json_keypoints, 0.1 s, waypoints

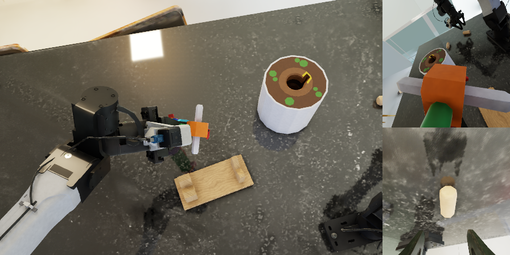R 130 -586 71, -26 20 -94, -64 -77 1, 51. L 250 -3 262, 3 -94 -33, -88 13 -46, 13. Camera 5 8 844, 39 -2 -92, -24 -97 -8
{"right": {"points": [161.2, -610.6, 184.5, 152.9, -558.6, 71.0, 107.5, -613.5, 71.5]}, "left": {"points": [246.3, 109.6, 302.3, 235.5, -1.3, 254.8, 264.7, -5.7, 269.9]}}

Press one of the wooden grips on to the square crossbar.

{"right": {"points": [161.7, -611.1, 180.6, 152.9, -558.0, 67.5, 107.3, -613.3, 67.8]}, "left": {"points": [245.4, 109.8, 302.8, 241.1, -1.8, 257.9, 258.7, -4.4, 267.0]}}
